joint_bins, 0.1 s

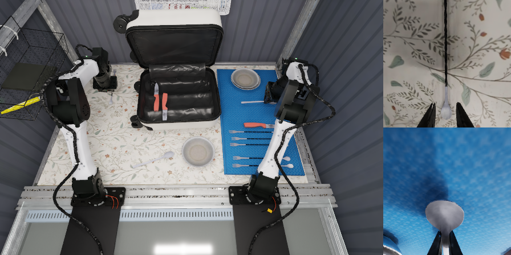R joints -20 139 120 -72 -13 69, 450 -433 32, 7 22 -97, -100 0 -8, 9. L joints 2 129 107 -50 -7 -1, 505 348 56, 29 14 -95, 9 -99 -12, 25. Camera -179 -47 827, 52 -1 -86, -1 -100 1

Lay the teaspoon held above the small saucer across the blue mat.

128 128 127 129 128 128 0 128 128 128 128 128 128 70
